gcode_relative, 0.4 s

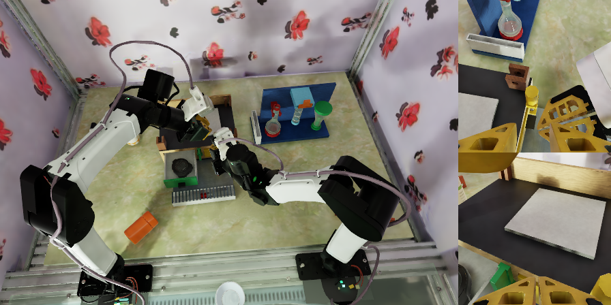R 339 5 134, 82 48 -32, 51 -86 0, 0. L 352 25 216, 17 -74 -65, -97 -25 2, 21. Camera -117 -19 841, 52 -2 -85, -7 -100 -2

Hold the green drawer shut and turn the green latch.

T1 G91 G1 X0.9 Y-0.7 Z1.1 A0.0 B-0.3 C0.2 S0.0
T2 G91 G1 X-53.9 Y69.5 Z-2.1 A-3.8 B-2.2 C27.2 S5.5
